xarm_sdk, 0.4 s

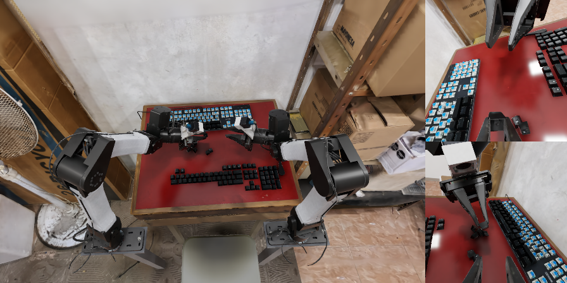R 337 -101 138, 34 92 -22, 93 -29 21, 27. L 347 0 109, 21 -89 -40, -94 -8 -33, 16. Camera -164 -28 853, 54 -1 -84, -4 -100 -1
right.set_servo_cartesian([336.6, -101.3, 138.2, 136.0, -72.4, 115.1])
right.set_gripper_position(242)
left.set_servo_cartesian([346.5, 0.3, 108.7, -139.9, -58.7, -121.1])
left.set_gripper_position(141)

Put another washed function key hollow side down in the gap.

right.set_servo_cartesian([341.4, -45.8, 123.5, 91.1, -61.6, 176.3])
right.set_gripper_position(232)
left.set_servo_cartesian([338.4, 14.2, 119.6, -91.4, -60.6, -176.8])
left.set_gripper_position(114)
